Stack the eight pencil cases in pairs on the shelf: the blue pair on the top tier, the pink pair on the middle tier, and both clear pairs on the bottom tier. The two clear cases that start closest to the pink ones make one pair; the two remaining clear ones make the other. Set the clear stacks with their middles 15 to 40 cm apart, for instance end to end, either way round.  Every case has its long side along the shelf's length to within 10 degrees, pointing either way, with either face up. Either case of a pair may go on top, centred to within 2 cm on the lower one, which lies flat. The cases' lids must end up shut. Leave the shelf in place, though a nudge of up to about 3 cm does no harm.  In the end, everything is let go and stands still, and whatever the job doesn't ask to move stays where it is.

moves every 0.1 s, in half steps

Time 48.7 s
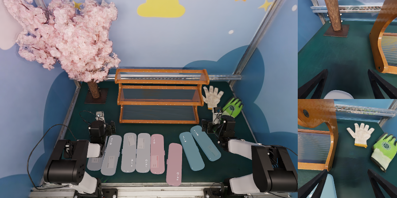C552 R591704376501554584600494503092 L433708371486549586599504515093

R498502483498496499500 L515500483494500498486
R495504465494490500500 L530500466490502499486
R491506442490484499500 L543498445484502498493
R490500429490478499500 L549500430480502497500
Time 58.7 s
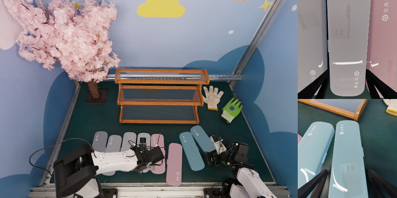C552 R585718336473570566592499540083 L492718318501594533600500497075

R500500500500500500460 L502500501500500500460
R500500500500500500460 L500500500500500500460
R500500500500500500460 L500500500500500500460
R500500500500500500460 L500500500500500500460
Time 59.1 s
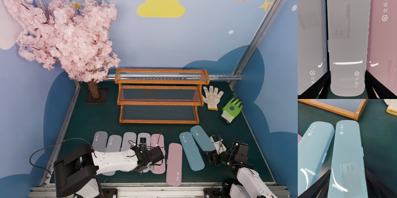C552 R585718336473570566592499540071 L492718318501595533600500497071

R500500500500500500460
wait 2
R500486500 L500484500
R500472500 L500470500
R495448497 L489446501
R491428496498502499490 L479428501
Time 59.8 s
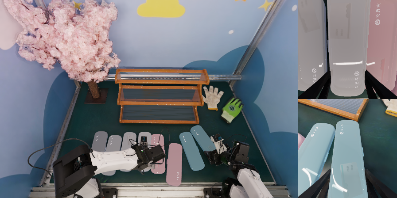C552 R585715336473570566592498540071 L493714318502594533600499497071

R467438485498508499490 L447440498
R447468467493516502490 L419466495499504504490
R451498460486520505490 L413492492498504508490
R461514459484532504490 L408510488497506510490
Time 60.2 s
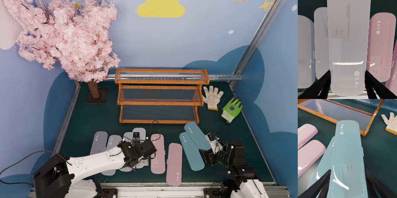C552 R574705333469566569590496544071 L484707320503594534600497498071

R470526459483542502490 L416516488496508509490
R468520463489540501490 L424514490498508508490
R487510478496546501490 L445514490498508506490
R506504493500552500490 L466518489499508504490
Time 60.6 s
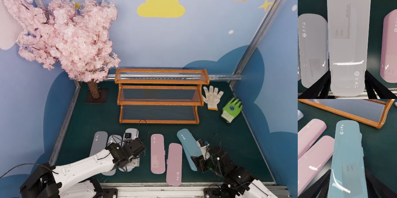C552 R563709325471571564591500541071 L474709319502594534600499497071

R508502500502548499490 L473522491497506503490
R505494503504540499490 L481520495
R511482513510534503490 L488512497
R511484513510528503490 L495510497
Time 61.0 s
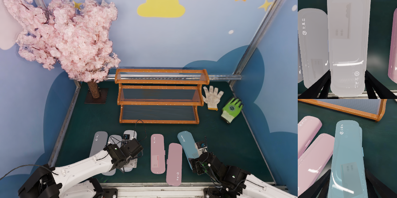C552 R561712323479573565595500530071 L472711319501595532600501495071

R509490513510522503490 L497510497
R504494509508518500490 L497514497
R502496509508516500490 L496514499
R504502509508512500490 L496512499
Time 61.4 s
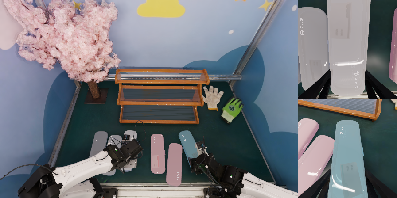C552 R561712324483572567597500525071 L472712319502595532600500494071

R506506508506510500490 L497508497
R509506506506510500490 L495508497
R511504505505508497490 L495508497
R512502503503506497490 L493508496
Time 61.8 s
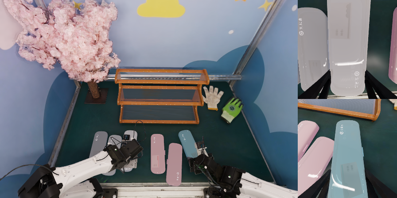C552 R560713324483571569597501524071 L472712319502595532600500494071

R512502501503506497490 L493508496
R512502501503506497490 L493508496
R512502501503506497490 L493508496
R512502501503506497490 L493508496
R512502501503506497490 L495504497
